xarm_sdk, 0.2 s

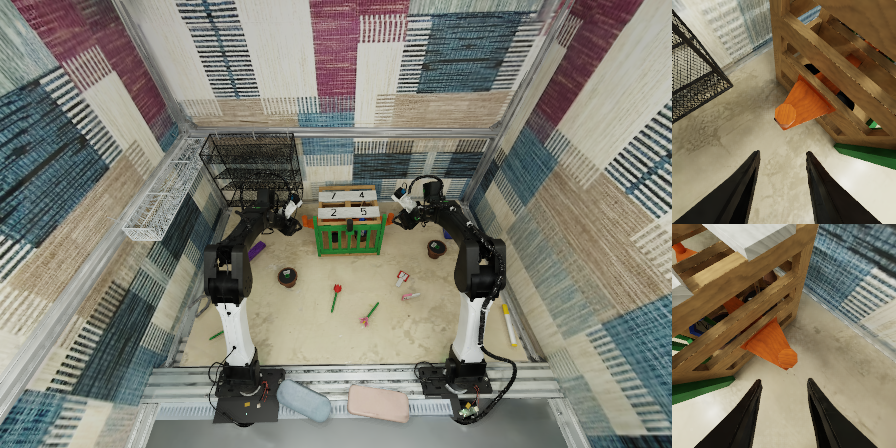R 536 -204 128, 49 50 -71, 72 -70 0, 47. L 524 207 114, 47 -45 -76, -66 -75 3, 47. Camera -124 30 897, 64 1 -77, -1 -100 -2
right.set_servo_cartesian([536.4, -203.6, 128.3, -179.8, -44.7, 45.5])
right.set_gripper_position(432)
left.set_servo_cartesian([524.1, 206.8, 113.6, 177.5, -40.6, -40.0])
left.set_gripper_position(431)

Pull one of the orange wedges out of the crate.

right.set_servo_cartesian([536.3, -203.6, 128.3, -179.8, -44.7, 45.5])
right.set_gripper_position(426)
left.set_servo_cartesian([533.7, 195.3, 128.6, 179.0, -44.8, -43.4])
left.set_gripper_position(424)
